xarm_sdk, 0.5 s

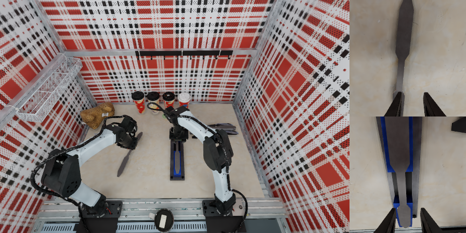R 317 -91 120, -2 -2 -100, -4 -100 2, 34. L 311 187 96, 27 -2 -96, -22 -98 -4, 29. Camera -131 -67 883, 64 0 -76, -1 -100 -1
right.set_servo_cartesian([316.9, -91.3, 120.2, 179.0, 1.2, -2.1])
right.set_gripper_position(312)
left.set_servo_cartesian([311.3, 187.2, 95.9, -177.5, -15.6, -13.2])
left.set_gripper_position(266)

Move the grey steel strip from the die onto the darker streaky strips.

right.set_servo_cartesian([317.7, -81.9, 92.7, 179.6, 1.2, -0.5])
right.set_gripper_position(318)
left.set_servo_cartesian([309.2, 204.2, 92.0, -179.4, -17.2, -17.5])
left.set_gripper_position(262)
